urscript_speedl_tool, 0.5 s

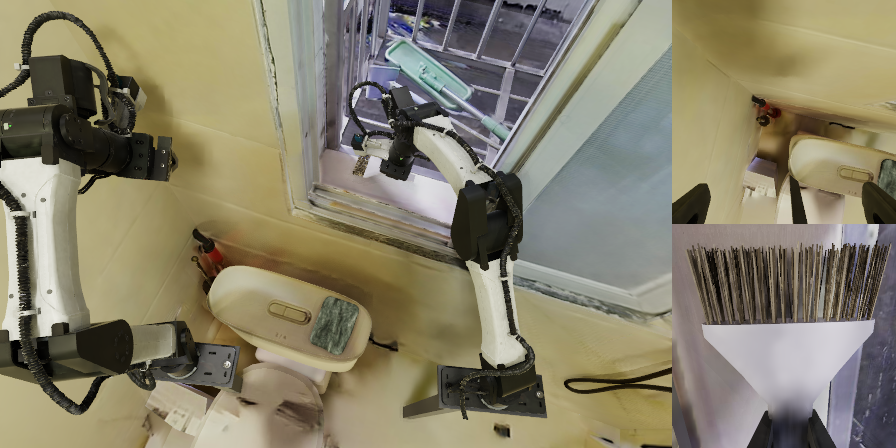R 147 824 572, -8 98 20, 34 -16 93, 20. L -313 561 407, 6 87 50, 99 -1 -11, 94. Camera 869, 1 89 46, 100 -1 0

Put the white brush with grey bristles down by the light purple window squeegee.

speedl(in_tool([0.001, 0.001, -0.001, 0.00, 0.00, 0.00]), a=5) # right
rq_move(255) # right
speedl(in_tool([0.000, 0.000, 0.000, 0.00, 0.00, 0.00]), a=5) # left
rq_move(0) # left
